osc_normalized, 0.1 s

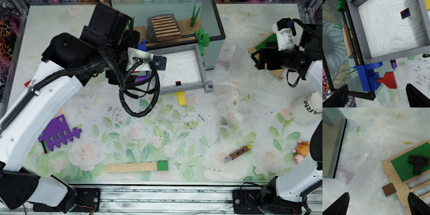R 465 -333 91, 60 30 -74, 23 -95 -19, 87. L 352 84 249, 45 -34 -83, -85 12 -51, 87. Camera -1 3 844, 34 2 -94, 1 -100 -2

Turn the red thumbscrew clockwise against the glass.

[0.064, -0.048, -0.033, -0.039, 0.039, -0.042, -0.84, 0.000, 0.000, 0.000, 0.000, 0.000, 0.000, -0.85]
